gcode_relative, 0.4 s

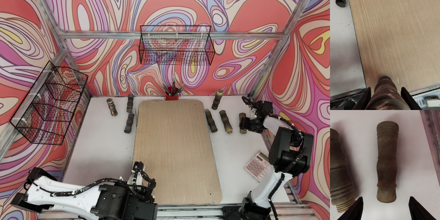R 430 -425 65, 44 -3 -90, -24 -97 -9, 67. L 74 153 198, 56 -14 -82, -24 -97 0, 41. Camera -112 61 894, 63 -2 -78, -2 -100 1

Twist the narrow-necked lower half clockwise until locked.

T1 G91 G1 X0.0 Y0.0 Z0.0 A0.0 B0.0 C0.0 S66.0
T2 G91 G1 X0.3 Y-0.9 Z-2.9 A0.1 B-0.2 C-4.8 S37.0
